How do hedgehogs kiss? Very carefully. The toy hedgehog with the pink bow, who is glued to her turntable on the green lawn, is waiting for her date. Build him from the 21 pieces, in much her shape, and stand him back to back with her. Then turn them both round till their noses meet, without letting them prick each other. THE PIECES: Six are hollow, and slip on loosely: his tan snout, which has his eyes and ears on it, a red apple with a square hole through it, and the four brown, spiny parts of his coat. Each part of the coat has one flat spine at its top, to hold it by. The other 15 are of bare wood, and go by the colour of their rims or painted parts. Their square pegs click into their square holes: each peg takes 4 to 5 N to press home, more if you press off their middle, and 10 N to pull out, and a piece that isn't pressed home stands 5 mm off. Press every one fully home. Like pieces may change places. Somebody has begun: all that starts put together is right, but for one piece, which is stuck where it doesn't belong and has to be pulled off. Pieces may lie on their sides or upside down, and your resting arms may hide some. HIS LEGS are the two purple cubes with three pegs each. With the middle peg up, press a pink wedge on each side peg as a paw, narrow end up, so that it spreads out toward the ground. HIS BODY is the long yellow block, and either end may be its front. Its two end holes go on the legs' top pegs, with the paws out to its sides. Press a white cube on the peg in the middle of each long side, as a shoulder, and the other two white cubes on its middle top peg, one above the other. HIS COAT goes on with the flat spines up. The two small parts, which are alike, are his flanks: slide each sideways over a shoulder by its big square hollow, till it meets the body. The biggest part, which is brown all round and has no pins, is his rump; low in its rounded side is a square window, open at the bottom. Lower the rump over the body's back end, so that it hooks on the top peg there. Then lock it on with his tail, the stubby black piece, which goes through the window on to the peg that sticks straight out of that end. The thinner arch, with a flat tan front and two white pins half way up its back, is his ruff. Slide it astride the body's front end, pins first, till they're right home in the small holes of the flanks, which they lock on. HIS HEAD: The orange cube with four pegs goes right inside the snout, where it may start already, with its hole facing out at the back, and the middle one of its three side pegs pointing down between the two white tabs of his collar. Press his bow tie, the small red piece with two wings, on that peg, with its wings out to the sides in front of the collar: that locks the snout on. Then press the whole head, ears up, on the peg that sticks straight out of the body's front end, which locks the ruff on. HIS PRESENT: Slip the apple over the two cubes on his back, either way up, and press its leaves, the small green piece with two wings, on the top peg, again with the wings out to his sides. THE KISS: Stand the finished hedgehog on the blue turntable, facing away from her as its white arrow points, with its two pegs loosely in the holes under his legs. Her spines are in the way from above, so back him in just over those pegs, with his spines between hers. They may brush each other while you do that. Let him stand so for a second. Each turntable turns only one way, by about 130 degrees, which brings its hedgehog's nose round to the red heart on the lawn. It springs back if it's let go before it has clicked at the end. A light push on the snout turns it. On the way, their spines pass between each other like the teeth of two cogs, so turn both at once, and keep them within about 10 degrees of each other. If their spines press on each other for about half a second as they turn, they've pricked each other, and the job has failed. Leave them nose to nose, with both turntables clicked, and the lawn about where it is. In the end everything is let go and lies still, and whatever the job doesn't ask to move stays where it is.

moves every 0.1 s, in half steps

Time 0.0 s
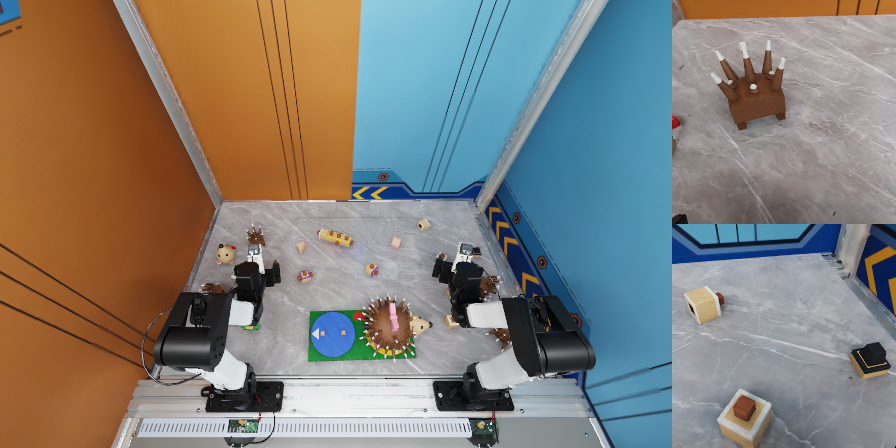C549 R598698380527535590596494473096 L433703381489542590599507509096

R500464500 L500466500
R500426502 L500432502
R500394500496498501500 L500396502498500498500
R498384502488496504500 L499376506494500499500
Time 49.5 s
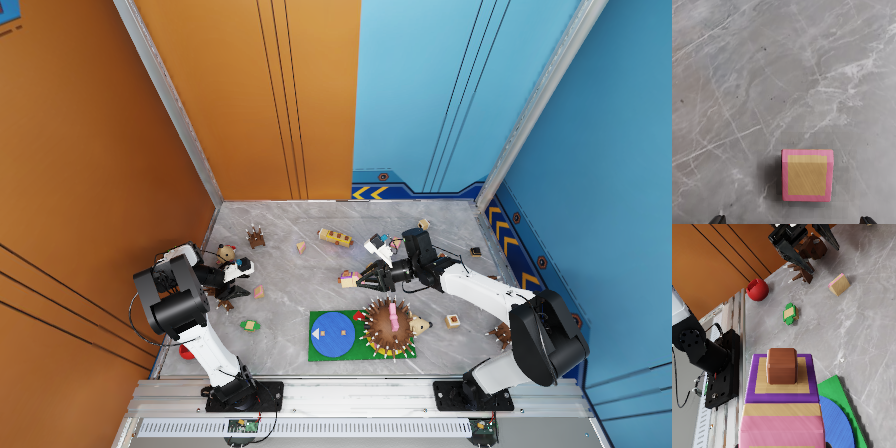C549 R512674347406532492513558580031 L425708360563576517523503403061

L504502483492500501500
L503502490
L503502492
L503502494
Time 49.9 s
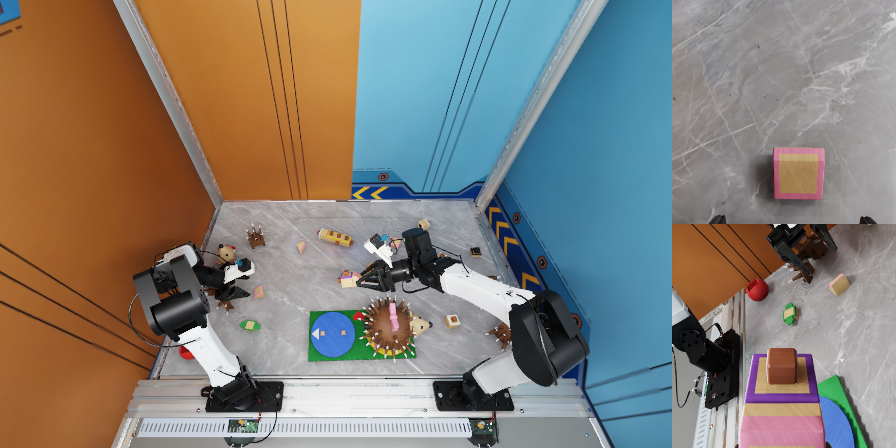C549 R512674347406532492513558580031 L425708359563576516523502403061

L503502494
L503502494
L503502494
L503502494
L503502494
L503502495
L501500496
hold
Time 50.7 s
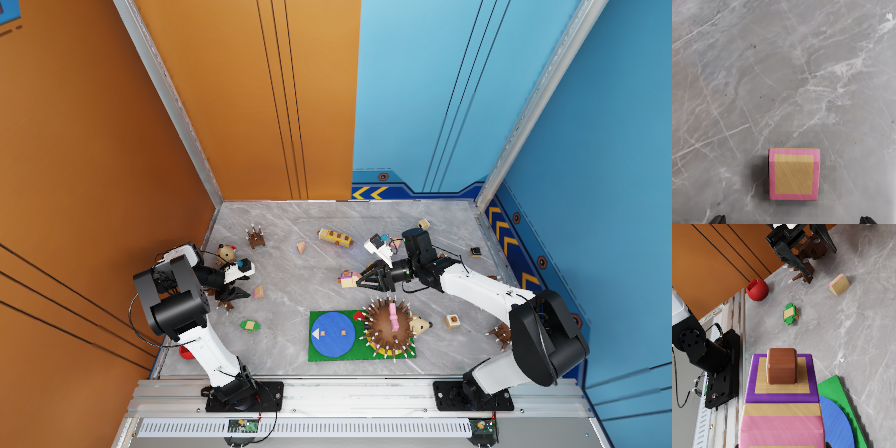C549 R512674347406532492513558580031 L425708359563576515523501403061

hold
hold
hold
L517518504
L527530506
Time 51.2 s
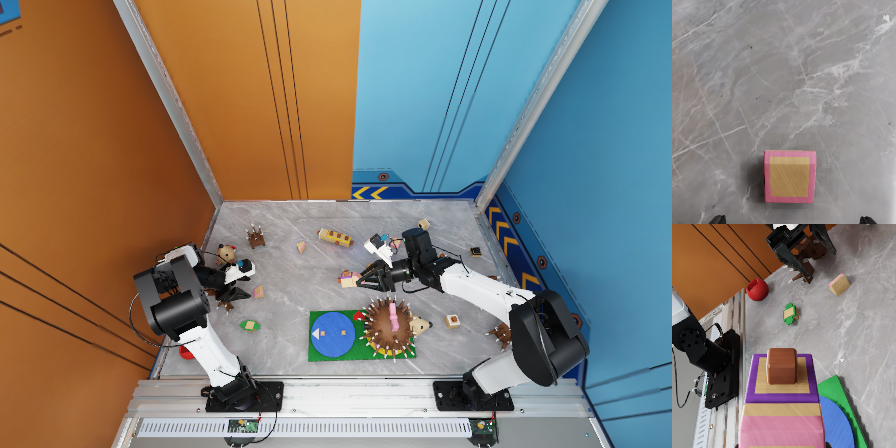C549 R512674347406532492513558580031 L426708358563576515523500403061

L534538510
L527534519
L517528524506498503500
L511524523506496503500
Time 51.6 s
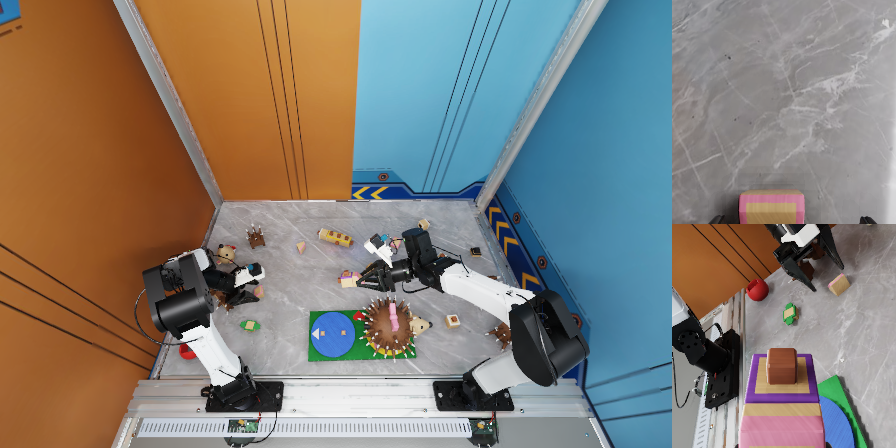C549 R512674347406532492513558580031 L432714358563577512521498402061

L509522521506496501500
L506522517
L507520519
L508520517
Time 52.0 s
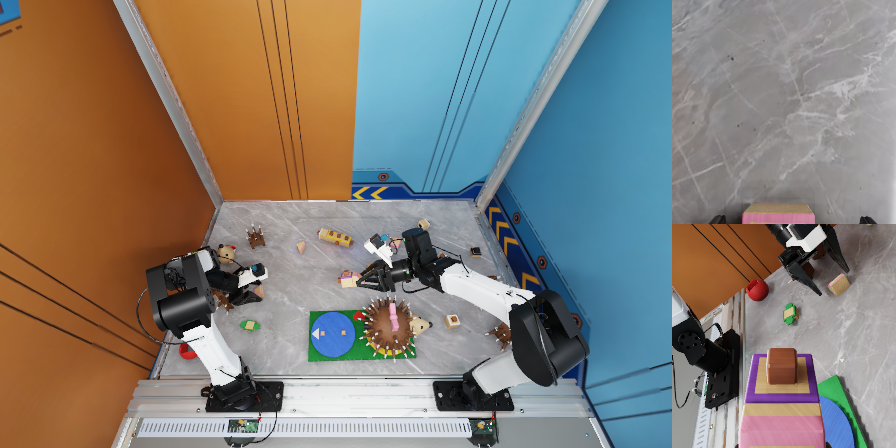C549 R512674347406532492513558580031 L434716359562577513522499402061

L512522516
L510520513
L506516511
L502512512
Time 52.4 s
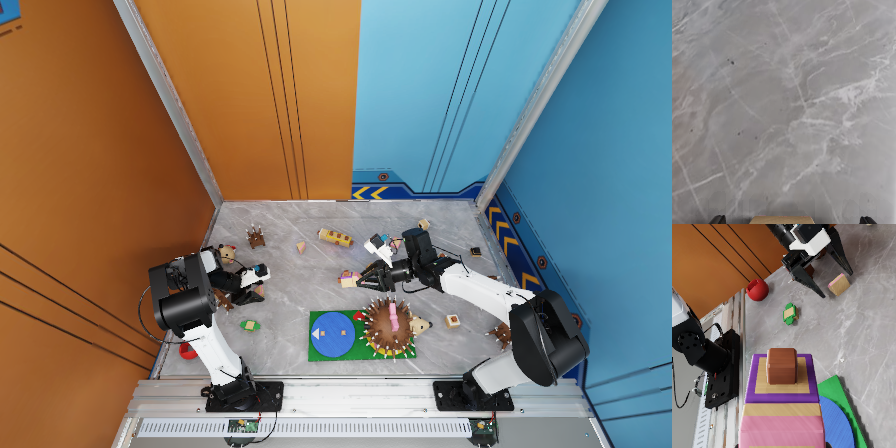C549 R512674347406532492513558580031 L435717360562578514522500403061

L501512510
L501512508
L501512508
L501512508
L501512508
L503512508
L503512508
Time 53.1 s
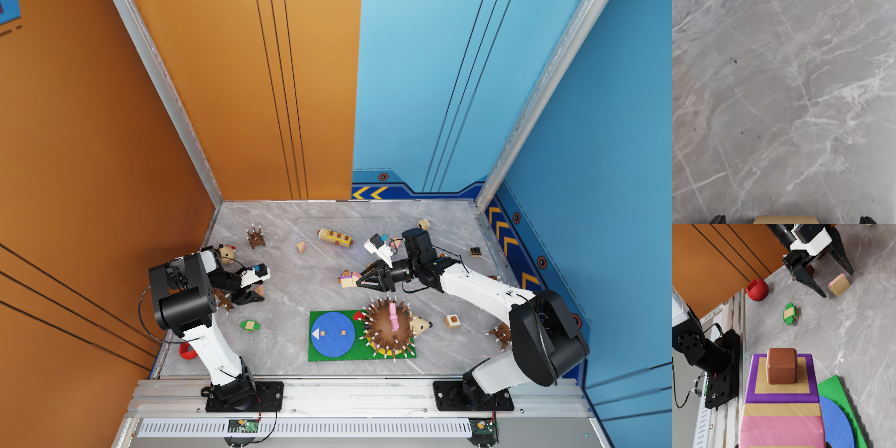C549 R512674347406532492513558580031 L435717360561578514522500403061

L503510506
L503508506
L503508504
L503508504
L503508504
L503508504
L503508504
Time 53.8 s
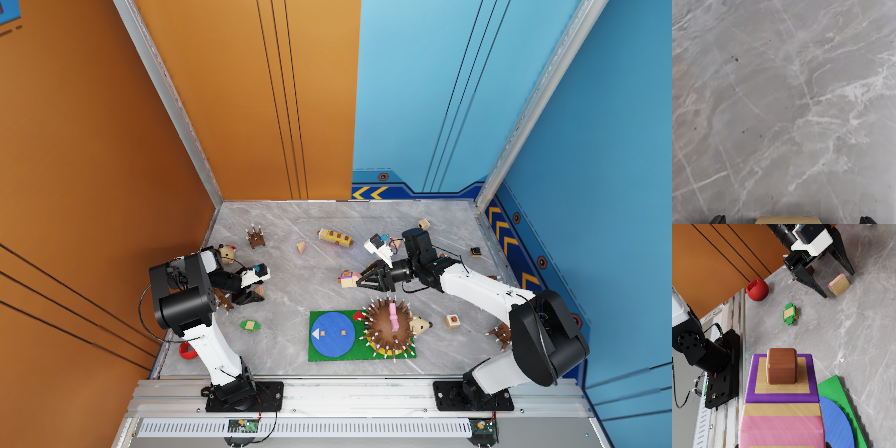C549 R512674347406532492513558580031 L434718360561578514523500403061

L503506504
L503502504
L503498504
hold
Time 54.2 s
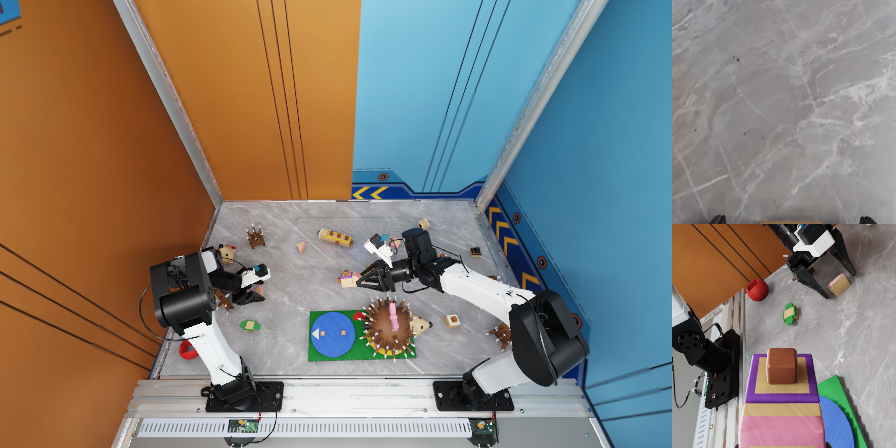C549 R512674347406532492513558580031 L435719361562577515523500403061

hold
hold
hold
L500500500500500500460
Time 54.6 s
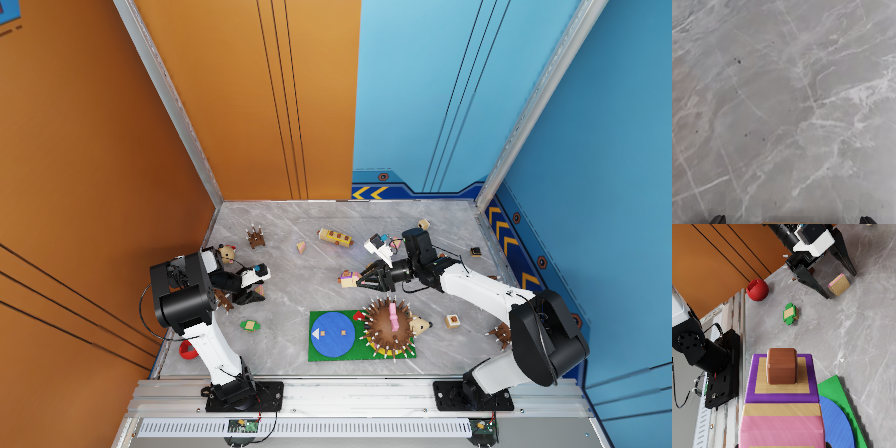C549 R512674347406532492513558580031 L435718361563577515523500403052

L500500500500500500460
L500500500500500500460
L500500500500500500470
L500500500500500500471
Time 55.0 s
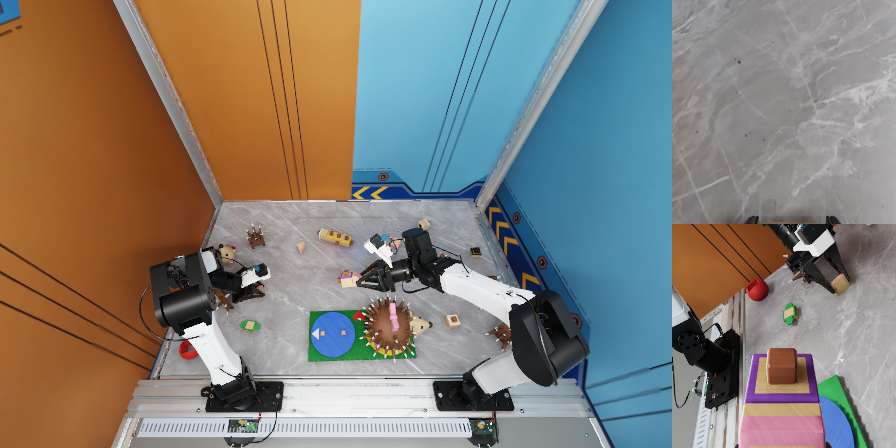C549 R512674347406532492513558580031 L435718361563577515523500403031

L500500500500500500471
R500486500512502496490 L500470500
R500472500523506493490 L500440500
R500466502527508490490 L498426502
R500458502537512487490 L505410507490494497490
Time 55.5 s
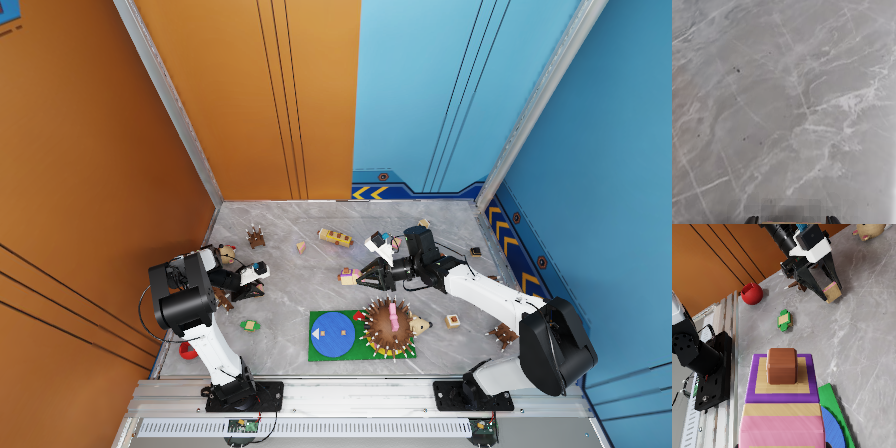C549 R512668347406534497515549586031 L435714361563576513523498403031

R501460506540514482490 L515408506477486495490
R503462506541516478490 L534420501462482491490
R505460509543518478490 L552432495454478488490
R508462511545520476490 L560442494450476489490
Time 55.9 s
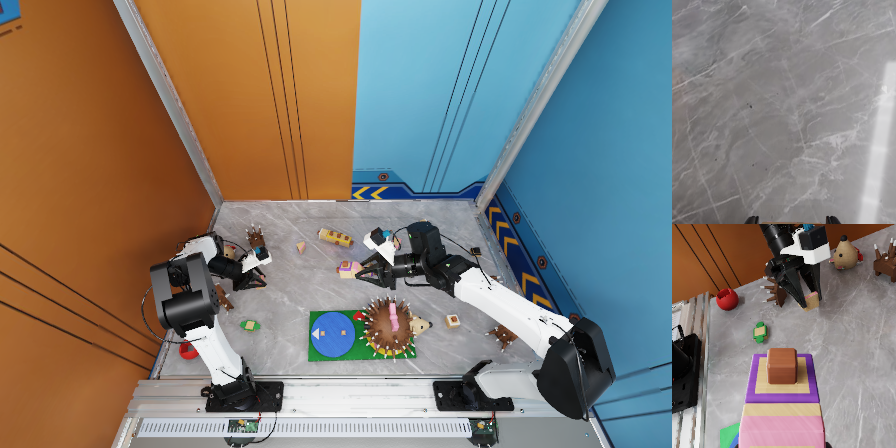C549 R511659346408538511522526594031 L440704363565576507529483406031

R508466511545522476490 L562450496448474487490
R508466513545522476490 L562454498448472487490
R510464515545522476490 L561454500446472487490
R511460519547524477490 L563452502446472487490
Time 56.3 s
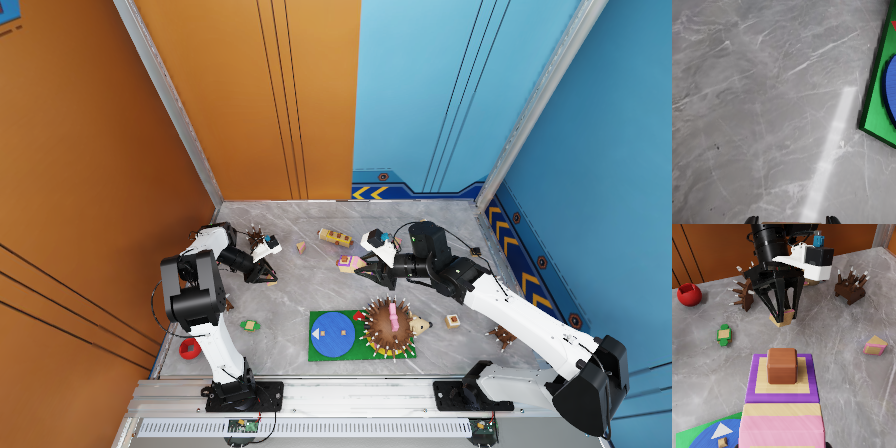C549 R511651346413542526529501596031 L450698364569572497537460416031

R511458519547524477490 L561450504448472487490
R508462515547524477490 L563450504446472487490
R504464516549524477490 L563448502446472487490
R504496516550526479490 L563448504446472487490
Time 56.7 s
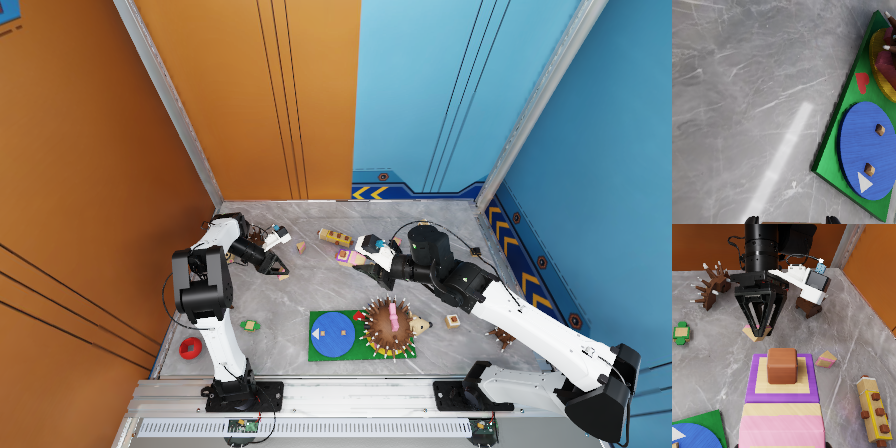C549 R510644345419541542534475591031 L459692365574566489543440433031

R507522519550526479490 L563446502446472487490
R511546523552528481490 L563446504446472487490
R512558527552528481490 L563446506446472487490
R510552529554526485490 L563448506448474487490
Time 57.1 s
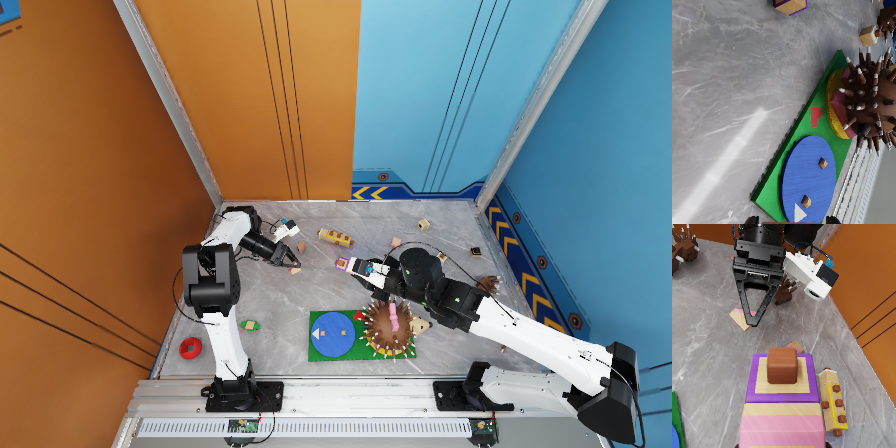C549 R510653344426539555535451580031 L469686366580557483546423455031

R510538529559526488490 L563448506448474487490
R510526529561526492490 L564446508448474487490
R509520525562524494490 L564446510448474487490
R511520525562524494490 L564446510448474487490
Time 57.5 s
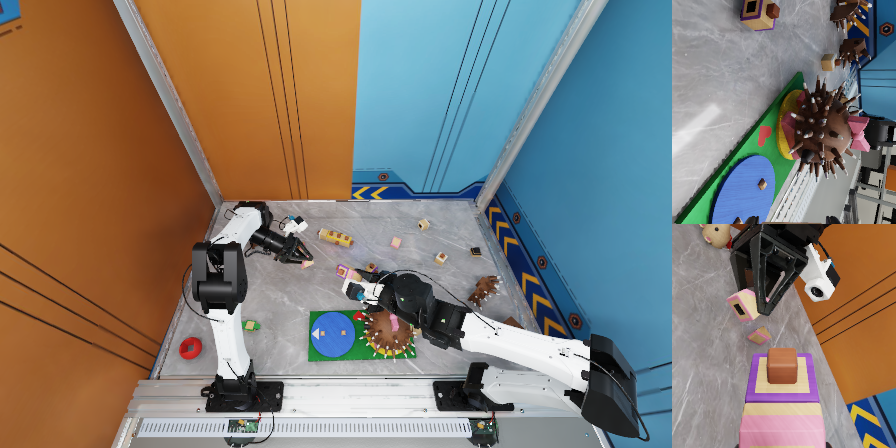C549 R510663345433529568533429562031 L479680368586548480544413480031

R509524525560526494490 L564446510448474489490
R511530523557526492490 L564448510448474489490
R513526518558524494490 L564448512450474489490
R514502516545520502490 L559452504456476488490
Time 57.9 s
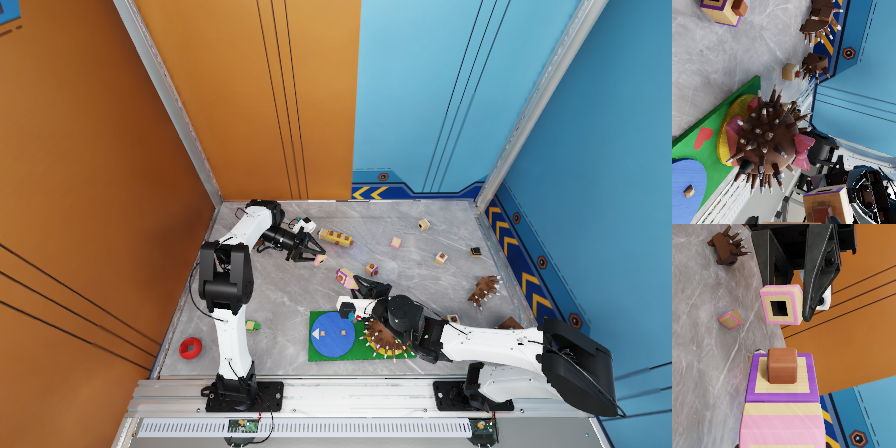C549 R509673346440518578527413541031 L489675368590538479540409509031

R516478514531516508490 L552454497464478487490
R515460510520514513490 L543456488472480490490
R513470506512510513490 L527454494487486492490
R513488504505508507490 L522452495501490492490
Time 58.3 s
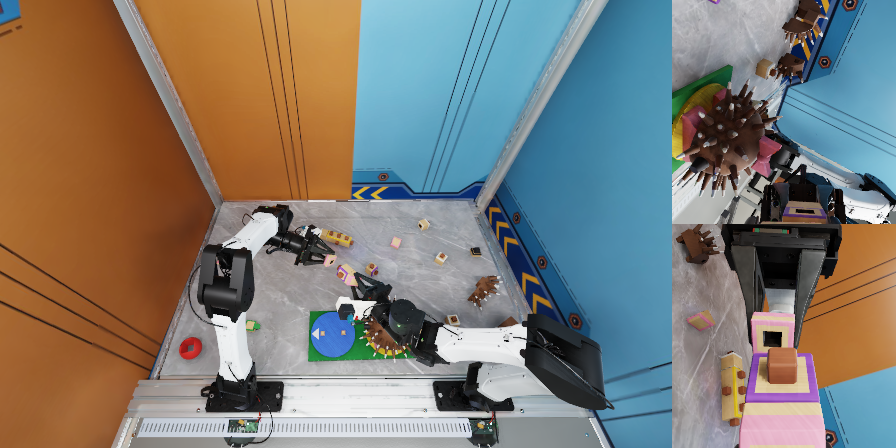C549 R510669347442508581531410531031 L495673366593531480536411530031

R512496502503508506490 L518460496507494493490
R512500502503508506490 L516470488508496497490
R510500503501508506490 L519470489510498497490
R510504503501506504490 L517468490512500496490
